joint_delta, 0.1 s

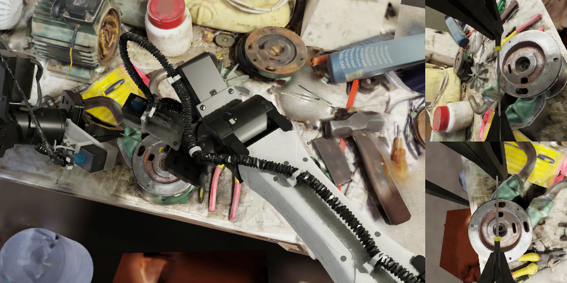R joints 46 115 99 -50 -16 -30, 298 71 149, 7 48 -87, 98 -17 -1, 5. L joints -3 82 45 -19 46 98, 317 175 136, 36 -73 -58, -76 13 -63, 1. Camera 72 -44 806, 37 9 -93, 23 -97 0

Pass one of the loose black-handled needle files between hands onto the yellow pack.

R500500500499500500495 L500500499502501499499
